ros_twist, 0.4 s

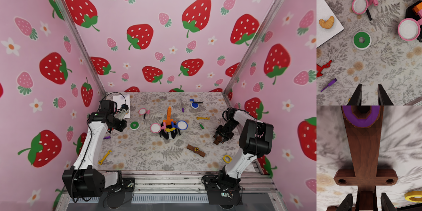R 261 -361 41, -20 21 -96, -72 -70 0, 41. L 287 276 203, 39 -23 -89, -45 -89 3, 24. Camera -118 62 886, 63 0 -78, -1 -100 -1

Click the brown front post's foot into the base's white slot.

right_twist: {linear: {x: 0.001, y: 0.000, z: 0.001}, angular: {x: 0.00, y: -0.01, z: -0.01}}
right_gripper: {position: 0.000}
left_twist: {linear: {x: 0.000, y: 0.000, z: 0.000}, angular: {x: 0.00, y: 0.00, z: 0.00}}
left_gripper: {position: 0.023}
